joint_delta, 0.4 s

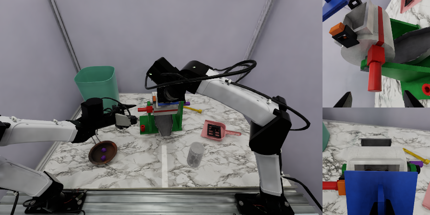R joints 62 118 132 -70 38 42, 321 -28 293, 76 9 -65, 12 -99 1, 6. L joints -32 80 34 33 21 71, 319 130 193, 59 -78 -21, -42 -8 -90, 60. Camera -176 7 636, 77 -1 -64, 0 -100 1

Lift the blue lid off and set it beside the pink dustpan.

R499499497508499500494
